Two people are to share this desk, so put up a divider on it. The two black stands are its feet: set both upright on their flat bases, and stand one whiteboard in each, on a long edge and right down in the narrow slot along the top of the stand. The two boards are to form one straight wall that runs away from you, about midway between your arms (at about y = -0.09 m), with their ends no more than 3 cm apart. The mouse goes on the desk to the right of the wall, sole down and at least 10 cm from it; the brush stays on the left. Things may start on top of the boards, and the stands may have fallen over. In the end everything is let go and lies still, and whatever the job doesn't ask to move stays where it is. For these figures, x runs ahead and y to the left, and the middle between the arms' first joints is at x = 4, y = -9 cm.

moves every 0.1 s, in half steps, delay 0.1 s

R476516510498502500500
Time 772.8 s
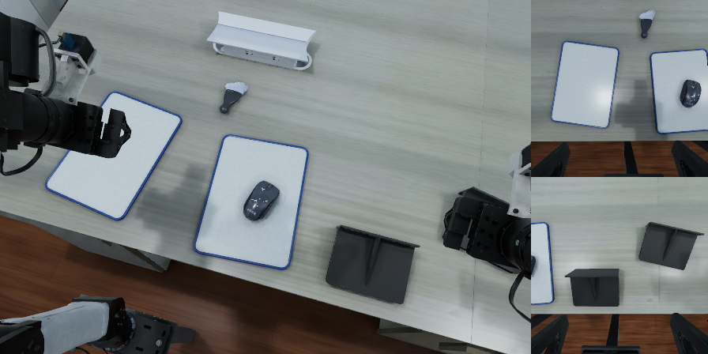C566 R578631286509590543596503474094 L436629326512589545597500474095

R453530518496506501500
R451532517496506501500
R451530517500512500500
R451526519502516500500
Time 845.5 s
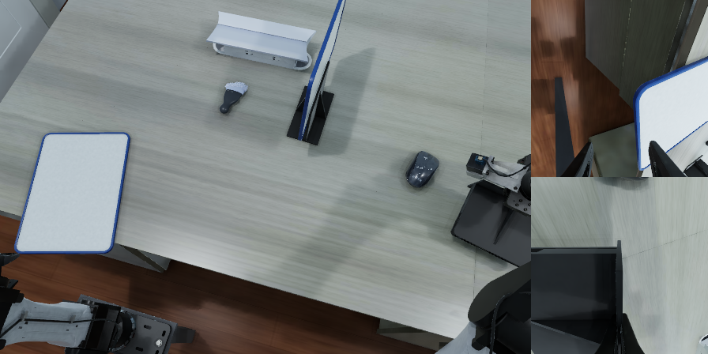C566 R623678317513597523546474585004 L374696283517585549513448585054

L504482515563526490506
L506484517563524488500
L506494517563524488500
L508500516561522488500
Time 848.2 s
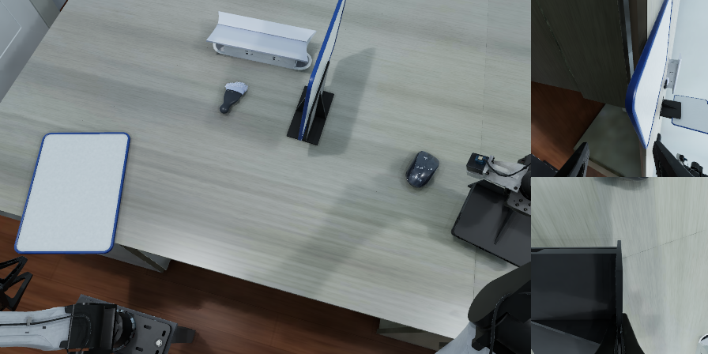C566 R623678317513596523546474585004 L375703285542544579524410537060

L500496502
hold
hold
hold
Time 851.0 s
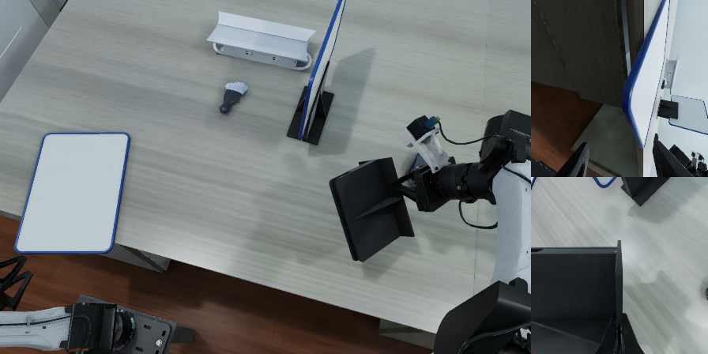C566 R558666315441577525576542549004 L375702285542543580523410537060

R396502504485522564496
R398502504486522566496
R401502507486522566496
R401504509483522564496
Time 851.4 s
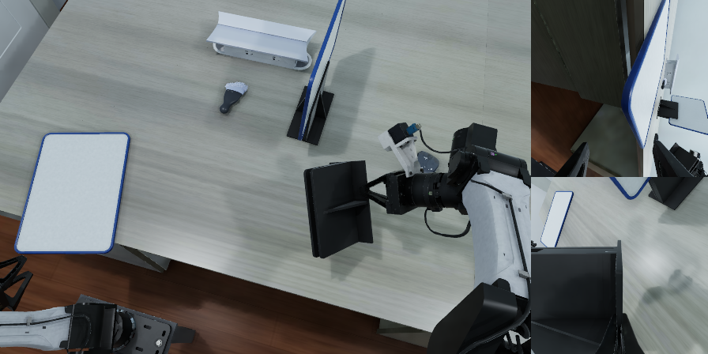C566 R543668314427563526568563538004 L375702285542543580523410537060

R402506511483522562496
R404506512481522563496
R410514511476522560496
R415520514473522556496
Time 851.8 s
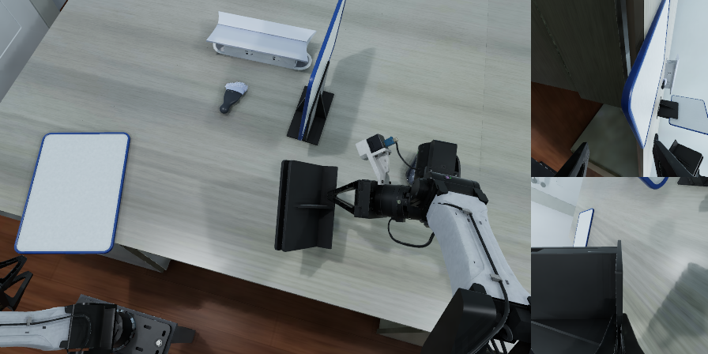C566 R528672312417548528554582521004 L375702285542543580523410537060

R428532517469520547496
R436542516465518540496
R451546517467516531496
R460562512467512525496
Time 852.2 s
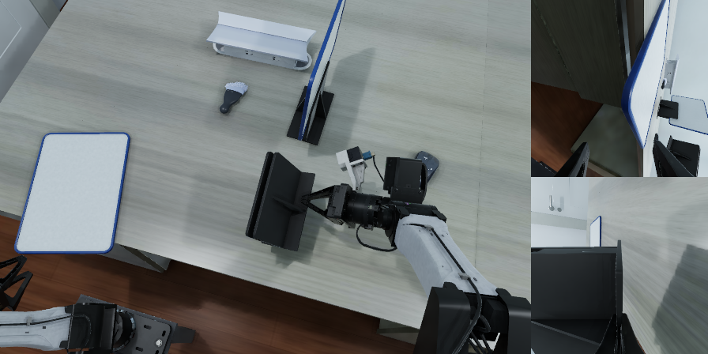C566 R518678314413539530542591501004 L375702285542543580523410537060

R472570505474508519496
R484572502481504515496
R492568500490502511496
R495566497496498509496
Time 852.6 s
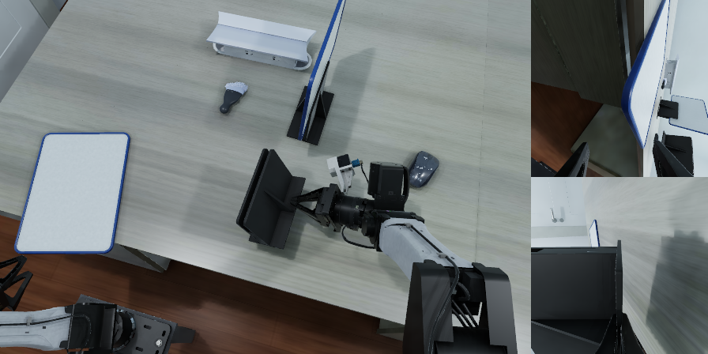C566 R515687315412538530536593489004 L375702285542543580523410537060

R494550493500498506496
R496536491500496506496
R495522489500496506496
R495522489500496506496
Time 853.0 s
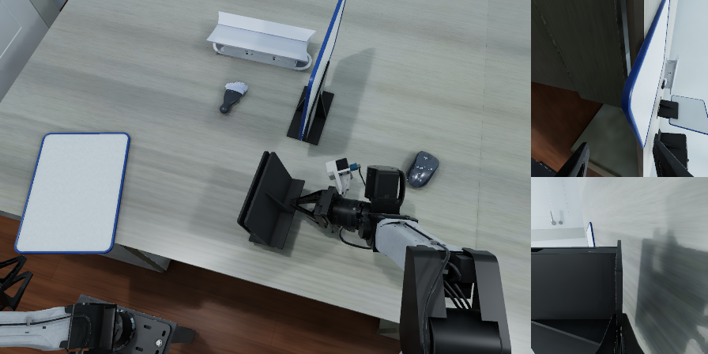C566 R515690316412538531536593489004 L375702285542543580523410537060

R495522489500496506496
R495522487500496506496
R494520485498496507496
R495512489497496505496
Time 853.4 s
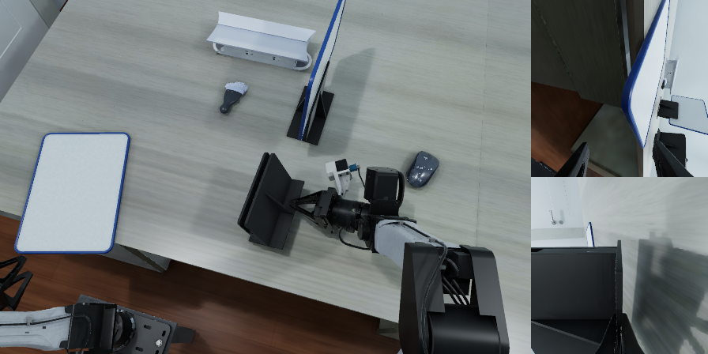C566 R515693315412537530535593489004 L375702285542543580523410537060

R497506495
R498508500
R498514500
R500518500
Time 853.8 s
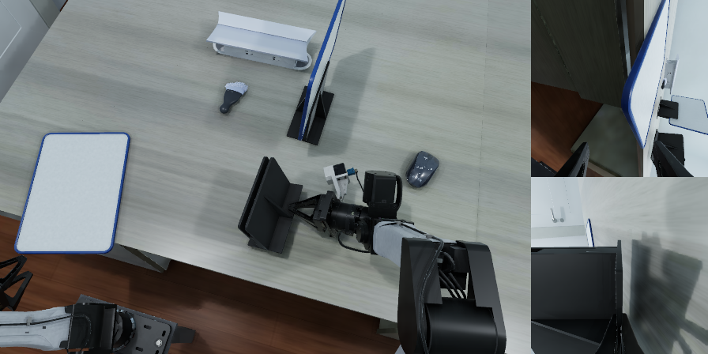C566 R514694314411535529534593488004 L375702285542543580523410537060

R500518500
R500518500
R500514498
R500508498
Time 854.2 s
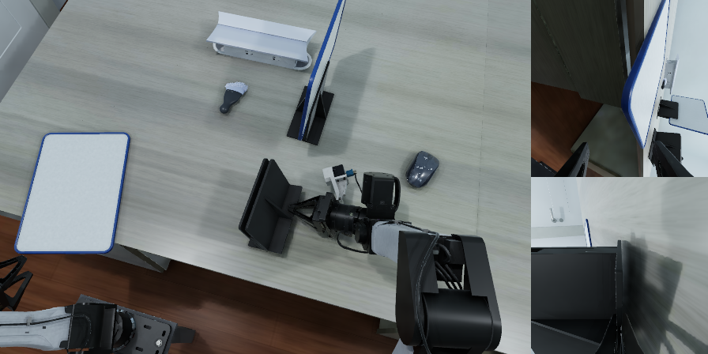C566 R514697315411535529533594489004 L375702285542543580523410537060

R500504498500500500514
R501502498500500500513
R501504498500500500511
R501508498
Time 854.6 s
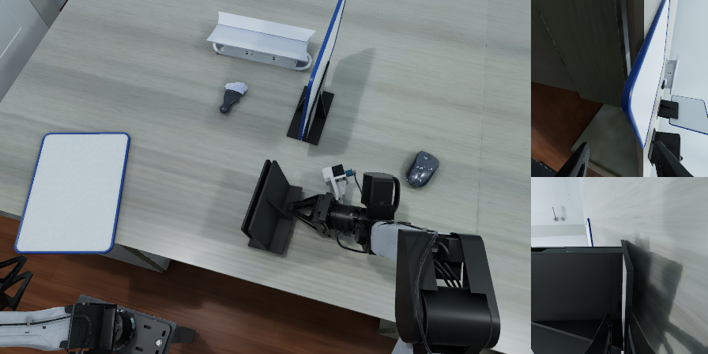C566 R514696315410534529532594490016 L375702285542543580523410537060

R513510495495506497500
R523510492493508498500
R532510490493512498500
R540504494495514497500
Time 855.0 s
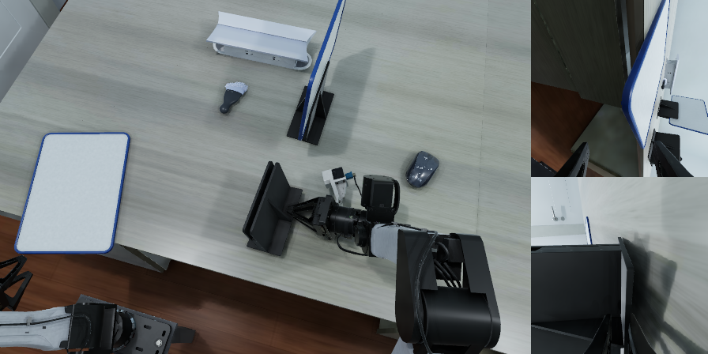C566 R515698313411534529532594488016 L375702285542543580523410537060

R549492491497516497500
R556476494503516497500
R563458490507516494500
R565444487513514495500
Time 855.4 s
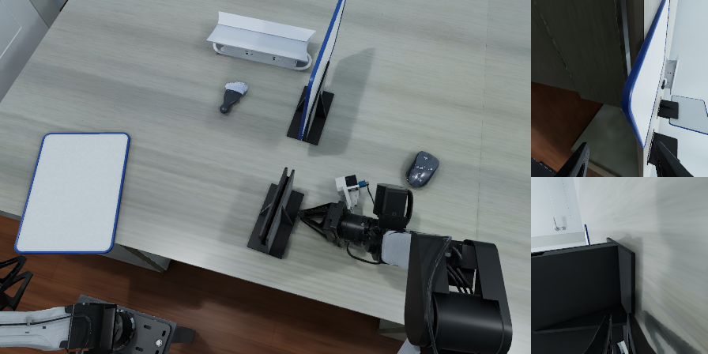C566 R523697311413535536531594483016 L375702285542543580523410537060

R556442486513510495500
R545450482511508495500
R527472483505504497500
R513486484
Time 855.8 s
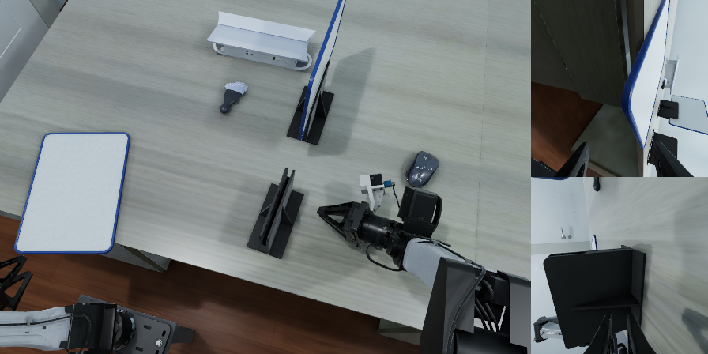C566 R530690310416533542531594488016 L375702285542543580523410537060

R504494491
R504494493
R505492495
R505492497
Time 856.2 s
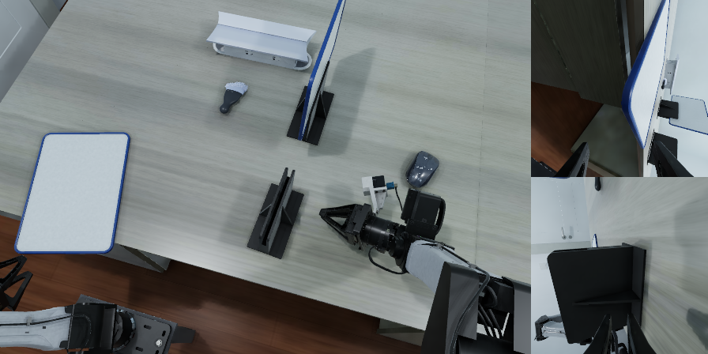C566 R531689309416533542531594487016 L375702285542543580523410537060

R506492499
R504494501
hold
hold
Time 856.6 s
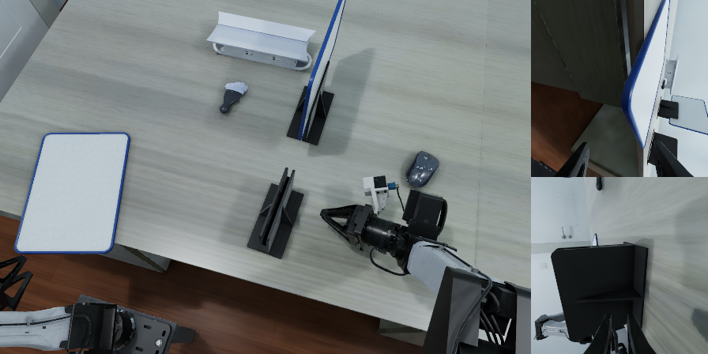C566 R531688309416533542531594488016 L375702285542543580523410537060

hold
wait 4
R507486494508500492500 L509500520503498497500
R509468487516500483500 L518500539507494494500
R513448480527500477510 L526498553510490489500
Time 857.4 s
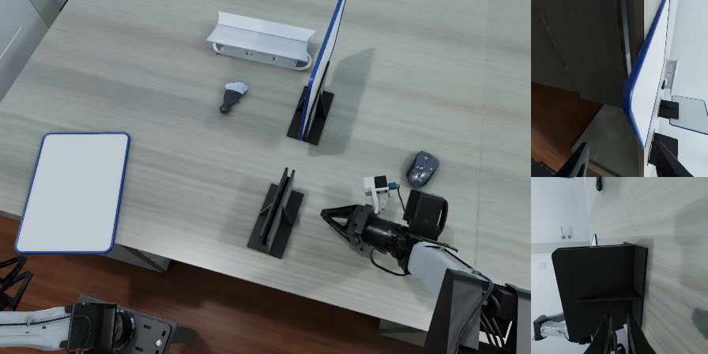C566 R532686308417535544534593491016 L376703287542542580523409536060

R514440474532498471510 L526494561510488489500
R513444470533498469512 L515490560507488494500
R514450467531498469507 L509490558506488499500
R514452465531498469509 L503490553504490501500
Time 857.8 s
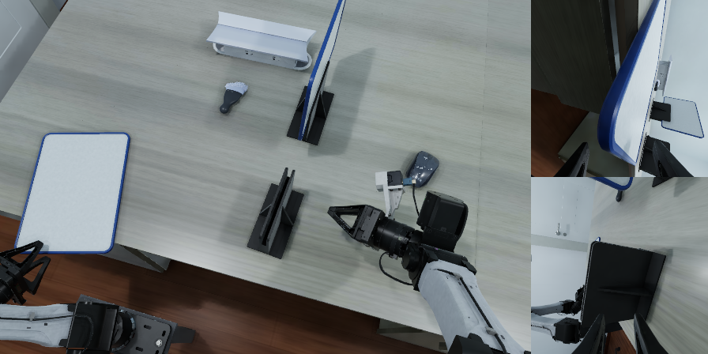C566 R534673305423537552548587511031 L383703296544538582517407534060

R514452467529498470506 L505492550504492501500
R514452467531498467509 L498494533504492499500
R514452467531498467507 L493496520502492500500
R515450469531498469510 L488488509502492500483
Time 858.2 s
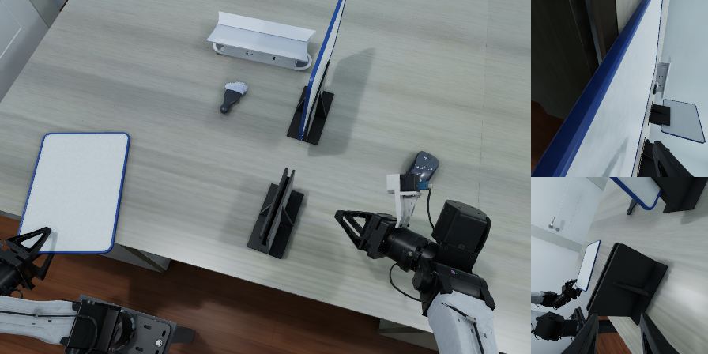C566 R537663300429538559562574527042 L385702301543538582518407533060

R515450469529498470507 L491482506502492500483
R513446472531498469509 L493474506502494500477
R514440476533498467506 L495470505504496499486
R517432477535498466509 L497468505504496499479
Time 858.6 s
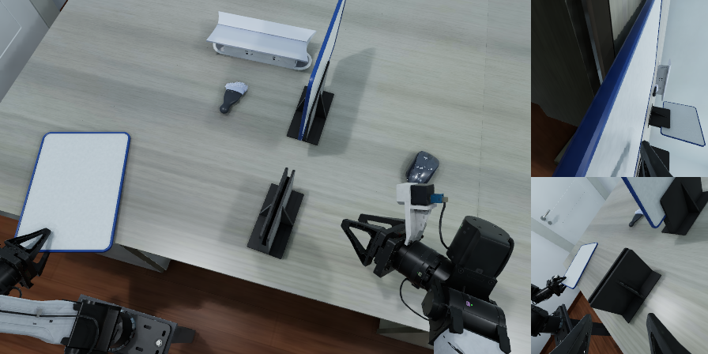C566 R539654295435537566572557539054 L384701302542539582518408534031

R518428481537498466507 L499466504503496497486
R517428479537498466510 L500456506503496497477
R517430477535496468506 L500456506502498500482
R517428477535496468509 L502442514499502504486
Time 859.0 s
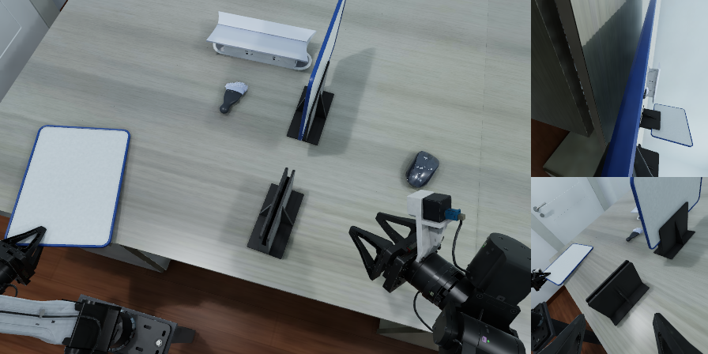C566 R542643291442534574581535548066 L384692303539530587510405529011

R515426478537496468506 L503436518496506509490
R507432480532494473508 L505432521493510512493
R503438481529492476505 L507434521492510510495
R500450485522492482500 L509440520494506500495
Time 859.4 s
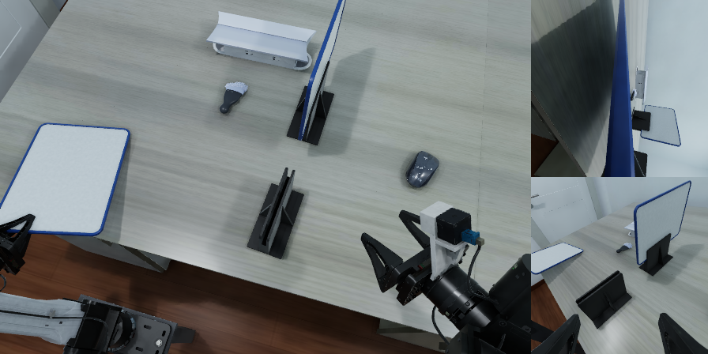C566 R545633287448530580585512551075 L384681307540533586518406528006

R499460490517492487500 L512428522498500492495
R498466490514492490500 L509412527503496489495
R498468492513494493500 L507406527506496490496
R497472497511494495500 L505396528508494490495
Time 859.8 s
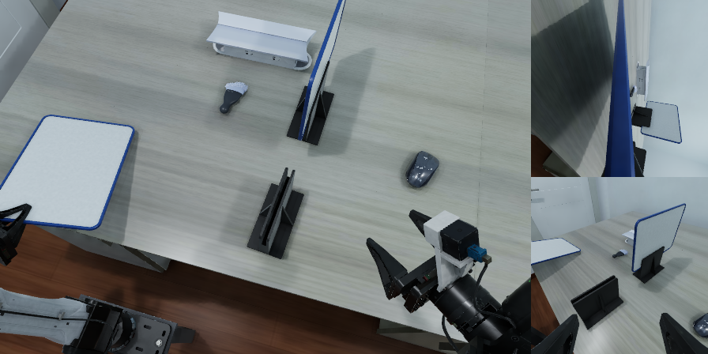C566 R546629285449527581585502553075 L386672310542536583520407530006

R496478499508494498500 L505392528509494487496
R496482501504494501500 L522392527511494495496
R496482501 L538392527516496504496
R497484503 L539408523516496504496
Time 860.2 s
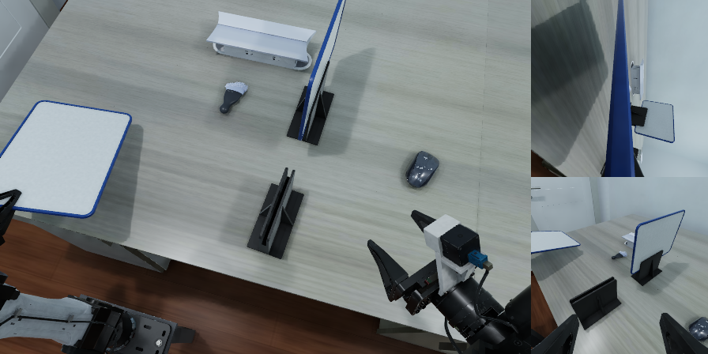C566 R545628285449526582584499554075 L388662312542538583522407531006

R497484503 L550428524520498513496
R499488502 L559448528521500519496
R499494502 L555458527521502519496
L553448530523502527496
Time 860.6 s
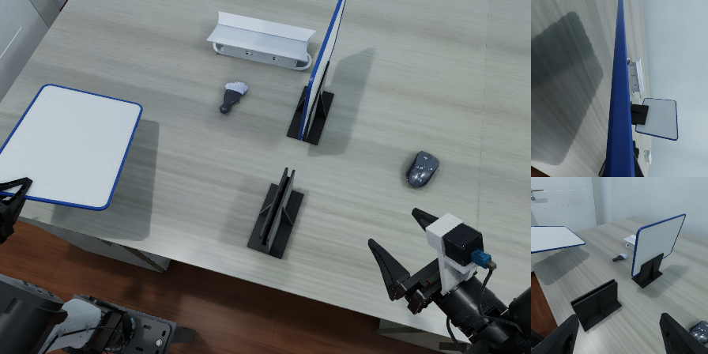C566 R545626285447525581583499555075 L401653314540539583533410527006

L549450531523502533496
L542458528520500530496
L546454527521502534496
L545450530522502538496
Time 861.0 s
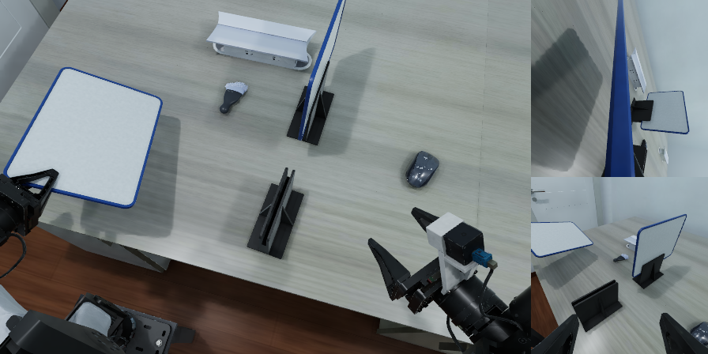C566 R545626285447525581583499555075 L412649316537540584546414521006

L534456528520500536496
L541450524522500538496
L541446524523498542496
L528452522522496538496
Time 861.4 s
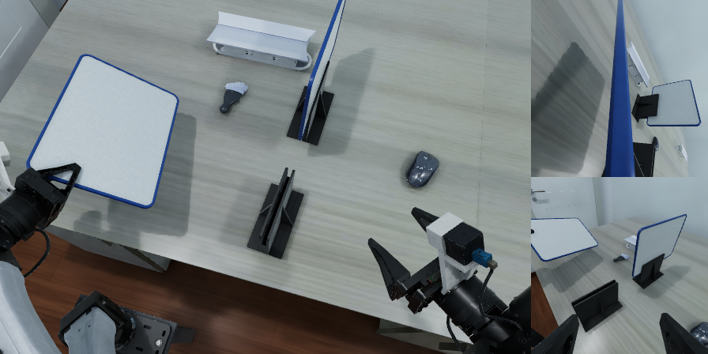C566 R545626285447525581583499555075 L423647317534543583561422516006

L536444520525498541496
L537442522526494545496
L524446523525492541496
L527438518529492540496
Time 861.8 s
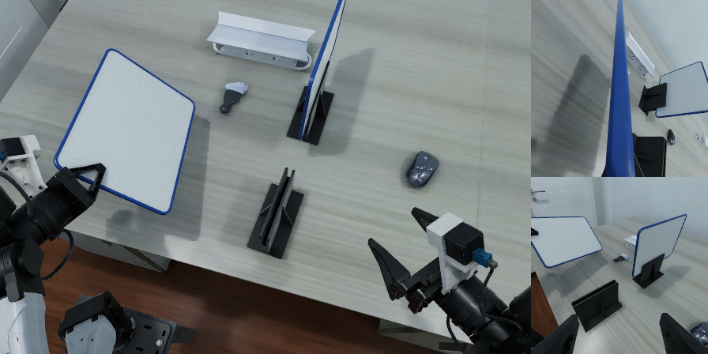C566 R545626285447525581583499555075 L437645316535548580575434507006

L523428517533486541496
L519426518534486537496
L526414512538488536496
L519402512542480537496
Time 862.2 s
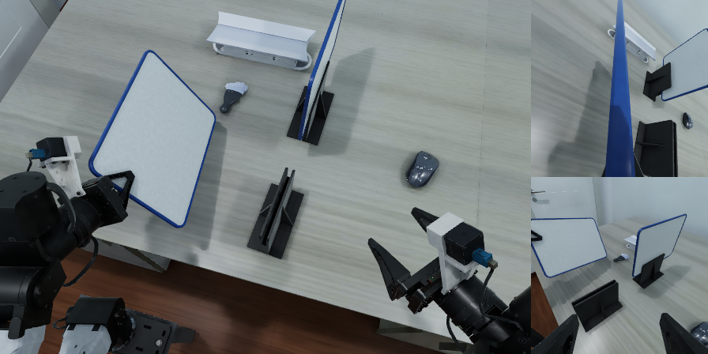C566 R545626285447525581583499555075 L446646312531553579586449500006

L514396515543480530496
L521390509544480526496
L517390510543472524496
L515398511542472520496
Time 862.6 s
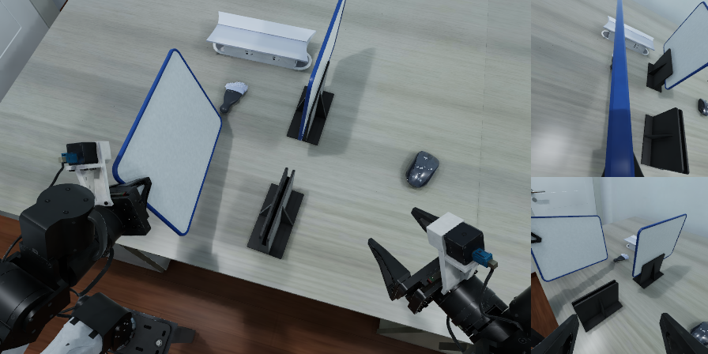C566 R545626285447525581583499555075 L455642308525553581595471489006

L522400505541474516496
L516400504541470514496
L511402503539470507496
L523408494538478503496
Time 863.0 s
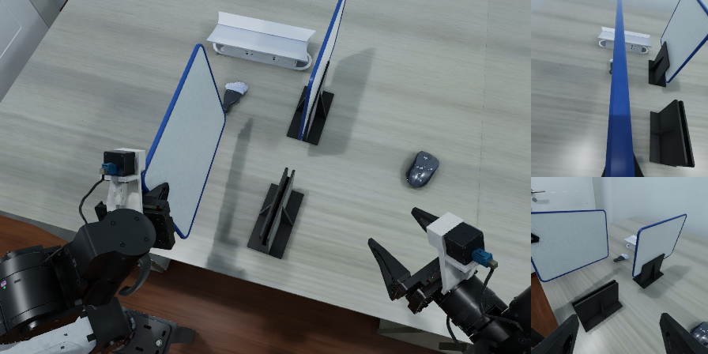C566 R545626285447525581583499555075 L465636303521550584598491481006

L524418488535480501496
L518428489531482498496
L522432482529488491496
L523442478526492489496
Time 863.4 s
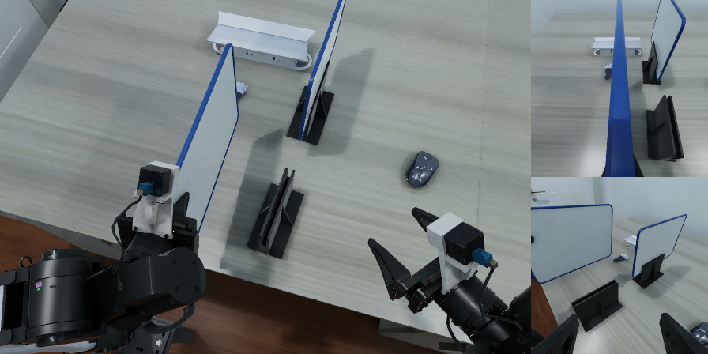C566 R545626285447525581583499555075 L472633298518548586597503477006

L525446469526498487496
L529450468522502482496
L511452487521496478496
L510452491521494478496
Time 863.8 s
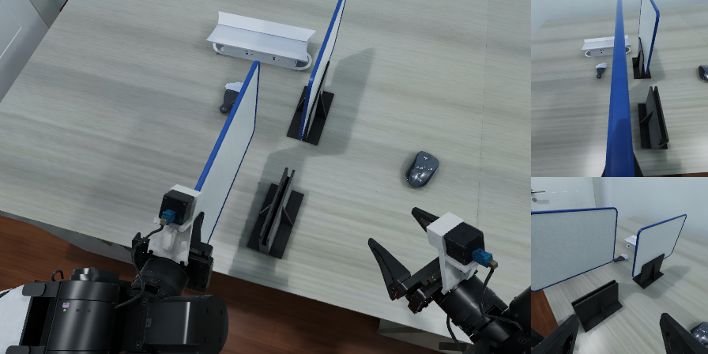C566 R545626285447525581583499555075 L478634290526547584594507468006

L513450493521496476496
L516452492521498478496
L515452496519496477496
L513452501519494479496
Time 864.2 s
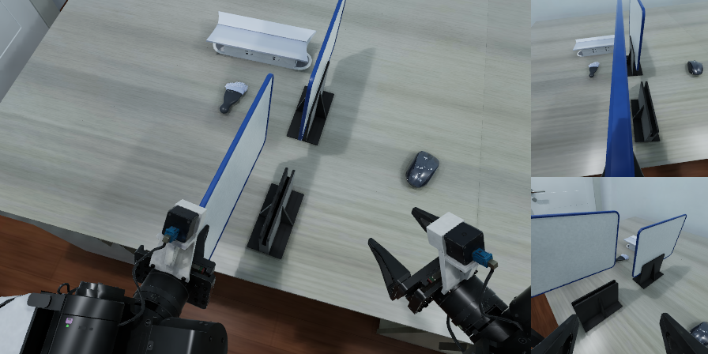C566 R545626285447525581583499555075 L480634286530547583593506463006

L513452503519494479496
L515450502519494479496
L515448502519494477496
L515450502519494477496
